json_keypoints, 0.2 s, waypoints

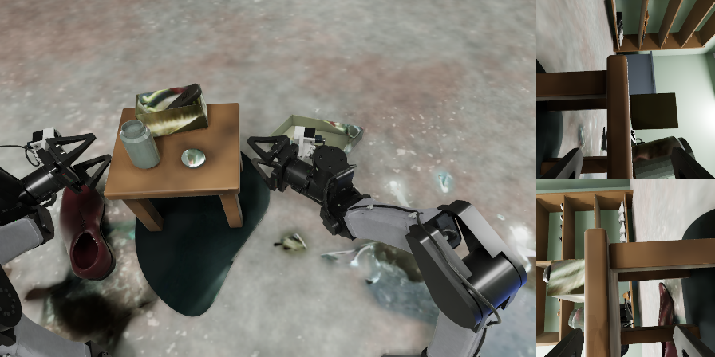R 424 20 193, 58 81 -5, -4 -3 -100, 74. L 419 346 231, 64 -77 2, -4 -1 100, 74. Camera 9 -11 803, 50 1 -87, -2 -100 -2
{"right": {"points": [354.2, -77.5, 199.1, 425.6, 21.7, 239.9, 421.6, 18.9, 146.4]}, "left": {"points": [341.6, 438.0, 228.0, 416.7, 345.7, 277.3, 420.7, 346.5, 183.8]}}

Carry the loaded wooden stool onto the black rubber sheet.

{"right": {"points": [350.8, -90.7, 217.6, 420.9, 7.3, 263.3, 421.1, 5.9, 169.0]}, "left": {"points": [348.0, 452.4, 222.9, 427.4, 363.4, 271.9, 427.9, 362.0, 177.7]}}
